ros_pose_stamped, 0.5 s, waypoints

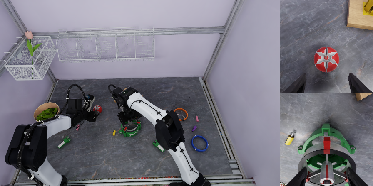R 333 -10 87, 0 1 -100, 46 -89 -1, 68. L 427 219 55, 64 -27 -72, -39 -92 0, 72. Camera -106 -60 888, 63 -1 -78, -2 -100 -1
right_pose: {position: {x: 0.3328, y: -0.0101, z: 0.0873}, orientation: {x: -0.971, y: -0.238, z: -0.003, w: 0.005}}
right_gripper: {position: 0.0680}
left_pose: {position: {x: 0.4268, y: 0.2191, z: 0.0553}, orientation: {x: 0.910, y: -0.183, z: 0.364, w: 0.073}}
left_gripper: {position: 0.0723}

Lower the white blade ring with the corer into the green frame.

right_pose: {position: {x: 0.3315, y: -0.0092, z: 0.0872}, orientation: {x: -0.971, y: -0.239, z: -0.002, w: 0.004}}
right_gripper: {position: 0.0760}
left_pose: {position: {x: 0.4284, y: 0.2195, z: 0.0622}, orientation: {x: 0.906, y: -0.183, z: 0.374, w: 0.072}}
left_gripper: {position: 0.0728}
